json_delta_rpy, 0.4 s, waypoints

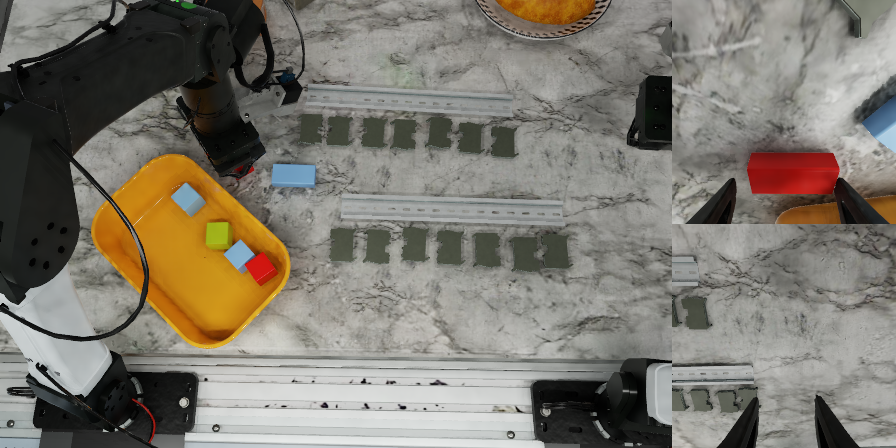R 296 -326 134, 18 0 -98, -7 -100 -1, 38. L 331 185 27, -4 7 -100, -83 -55 -1, 70. Camera 7 -6 712, 30 6 -95, 2 -100 -5

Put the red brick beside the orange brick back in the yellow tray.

{"right": {"position": {"x": -0.1, "y": 0.0, "z": -0.1}}, "left": {"position": {"x": -2.2, "y": -2.6, "z": -12.4}, "rotation": {"roll": 0.6, "pitch": -0.1, "yaw": -0.7}, "grip": 0.77}}
